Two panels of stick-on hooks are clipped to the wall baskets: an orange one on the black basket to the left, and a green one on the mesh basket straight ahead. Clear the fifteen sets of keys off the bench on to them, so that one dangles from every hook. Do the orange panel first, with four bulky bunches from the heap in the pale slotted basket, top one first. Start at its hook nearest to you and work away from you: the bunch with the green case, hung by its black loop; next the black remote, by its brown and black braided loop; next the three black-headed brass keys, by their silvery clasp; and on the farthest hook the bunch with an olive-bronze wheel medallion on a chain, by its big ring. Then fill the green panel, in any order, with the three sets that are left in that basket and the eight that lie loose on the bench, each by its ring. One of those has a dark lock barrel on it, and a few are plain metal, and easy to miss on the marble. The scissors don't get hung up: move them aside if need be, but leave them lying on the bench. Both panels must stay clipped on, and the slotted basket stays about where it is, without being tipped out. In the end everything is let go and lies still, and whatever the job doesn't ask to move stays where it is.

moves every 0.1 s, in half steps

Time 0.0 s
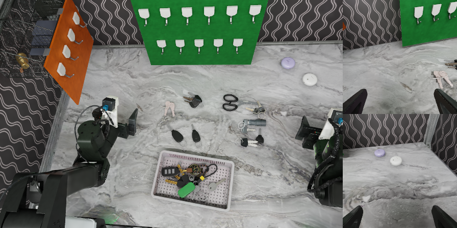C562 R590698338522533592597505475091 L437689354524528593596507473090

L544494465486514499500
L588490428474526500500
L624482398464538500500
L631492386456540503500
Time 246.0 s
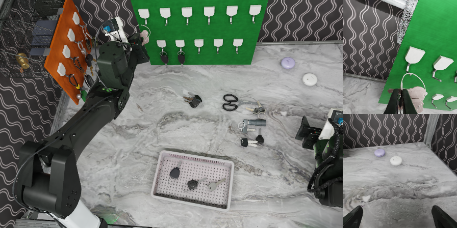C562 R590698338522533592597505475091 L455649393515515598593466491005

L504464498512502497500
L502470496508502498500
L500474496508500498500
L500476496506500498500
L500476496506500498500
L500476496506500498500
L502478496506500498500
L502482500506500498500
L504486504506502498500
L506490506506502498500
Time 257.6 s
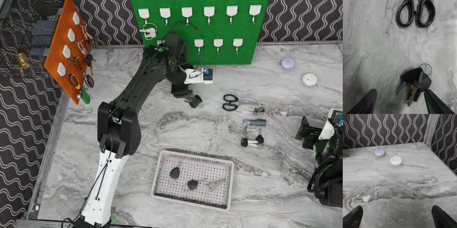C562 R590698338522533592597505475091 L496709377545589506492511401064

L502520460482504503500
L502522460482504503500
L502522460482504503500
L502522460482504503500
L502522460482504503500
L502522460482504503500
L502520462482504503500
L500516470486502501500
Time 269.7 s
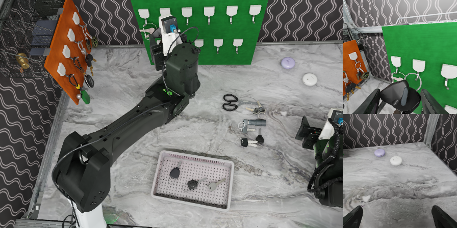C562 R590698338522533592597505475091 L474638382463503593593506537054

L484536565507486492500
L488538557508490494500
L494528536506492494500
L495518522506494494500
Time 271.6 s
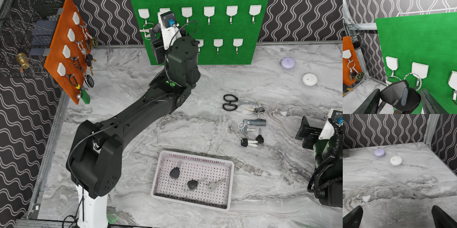C562 R590698338522533592597505475091 L473642391460501592592502540054

L493514508502494498500
L493514508502494498500
L493514508502494500500
L493514508502494500500
L493514508502494498500
L493514508500494500500
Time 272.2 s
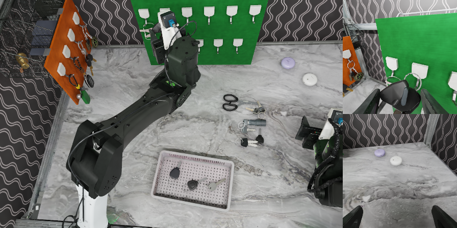C562 R590698338522533592597505475091 L473642391460501592592501540054

L493514508500494500500
L493514508500494500500
L493514508500494500500
L493514508500494500500
L493514508500494500500
L493514508500494500500
L492514506
L492508502
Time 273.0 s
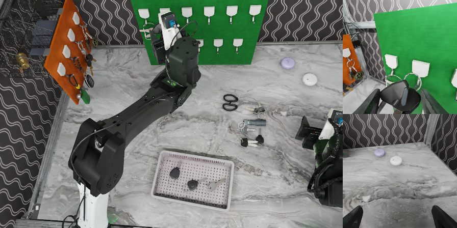C562 R590698338522533592597505475091 L473644392459501591591502541054

L494500500
L496496498
L496496498
L496504504
L497510508
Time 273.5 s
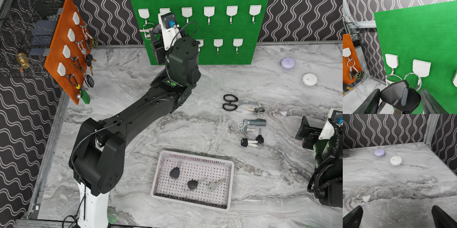C562 R590698338522533592597505475091 L472644392458501591591502542054

L497516510
L499512508
L500508506
L500506506
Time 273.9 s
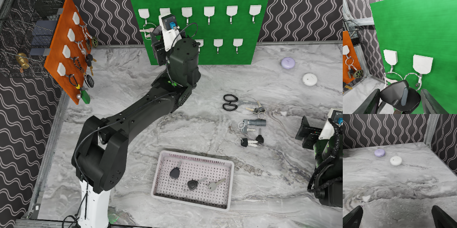C562 R590698338522533592597505475091 L472647394458502591591503542054

L500508508
L499512510
L500508508
L500502506
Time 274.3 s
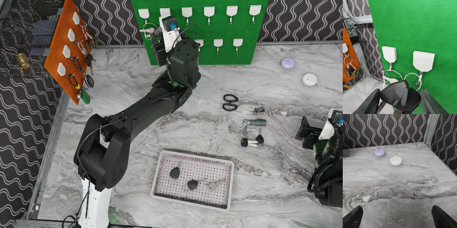C562 R590698338522533592597505475091 L472649395457502590590503543054

L502496502
L502494502
L500494502
L500494502
L500496502
L502496500
L502496500
L502496500
L502496500
L502496500
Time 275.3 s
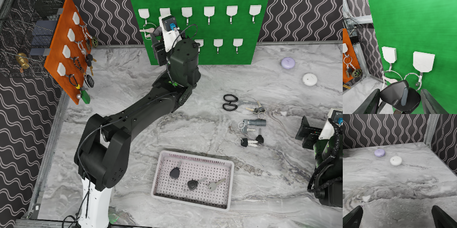C562 R590698338522533592597505475091 L472649395457501590590502543054

hold
hold
hold
hold
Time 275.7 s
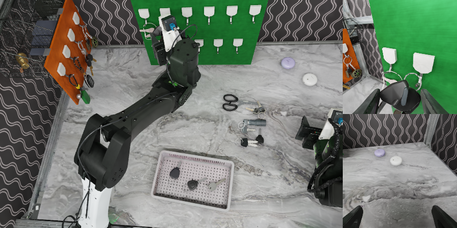C562 R590698338522533592597505475091 L472649395457501590590502543054

hold
L502506504
L504510506
L506516508
L506516508
L504516508
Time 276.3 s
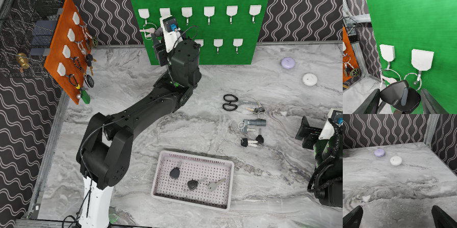C562 R590698338522533592597505475091 L472650396457501590590502543054

L504514508
L504514508
L504510508
L502512508
